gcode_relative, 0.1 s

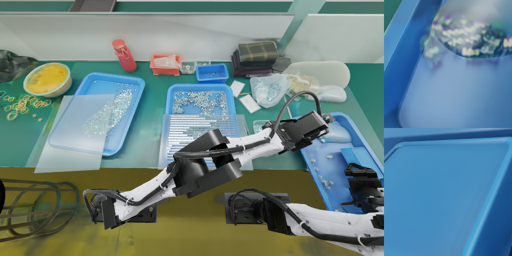R 110 -568 36, 64 -52 -56, -77 -41 -49, 85. L 265 -407 47, 31 -75 -59, -92 -38 0, 0. Camera 52 2 559, 41 1 -91, 1 -100 0

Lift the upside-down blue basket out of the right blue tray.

T1 G91 G1 X1.9 Y0.3 Z0.1 A1.8 B-1.8 C-1.0 S81.0
